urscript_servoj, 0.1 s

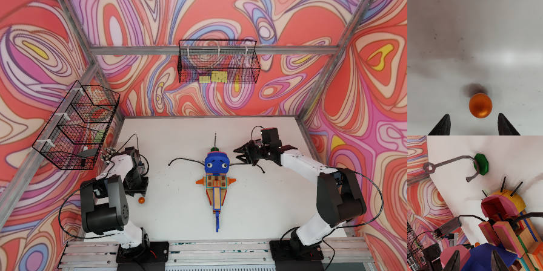R joints 15 96 61 -14 -37 72, 378 -97 138, 35 73 -59, -52 -38 -77, 33. L joints 10 92 56 -63 -4 10, 222 356 50, -17 3 -99, 0 -100 -3, 49. Camera -116 69 891, 63 -1 -78, -1 -100 0
servoj([0.2564, 1.6693, 1.0683, -0.2508, -0.6526, 1.2609]) # right
rq_move(165) # right
servoj([0.1812, 1.6107, 0.9847, -1.0959, -0.0628, 0.1738]) # left
rq_move(120) # left

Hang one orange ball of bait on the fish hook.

rq_move(167) # right
servoj([0.1834, 1.6361, 0.9220, -1.0518, -0.0327, 0.1814]) # left
rq_move(118) # left
